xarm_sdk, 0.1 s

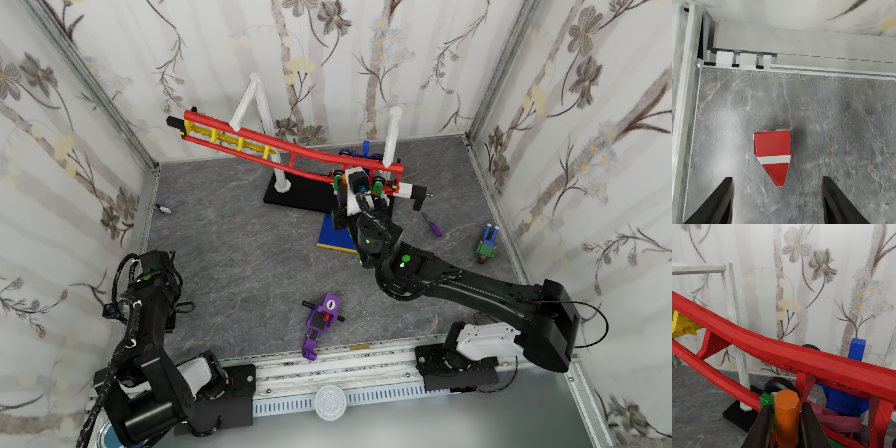R 323 -59 352, 98 20 -1, 20 -98 1, 20. L 157 442 76, -1 49 -87, 100 5 1, 59. Camera -129 -4 961, 50 -3 -86, -10 -99 -2
right.set_servo_cartesian([323.2, -58.7, 352.3, 136.1, -89.3, 55.3])
right.set_gripper_position(177)
left.set_servo_cartesian([156.6, 442.1, 76.0, 179.1, -29.3, 93.5])
left.set_gripper_position(516)

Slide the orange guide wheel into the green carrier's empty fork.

right.set_servo_cartesian([321.5, -57.9, 354.0, 158.3, -89.9, 33.2])
right.set_gripper_position(267)
left.set_servo_cartesian([153.0, 450.9, 55.6, 179.9, -29.3, 96.7])
left.set_gripper_position(524)
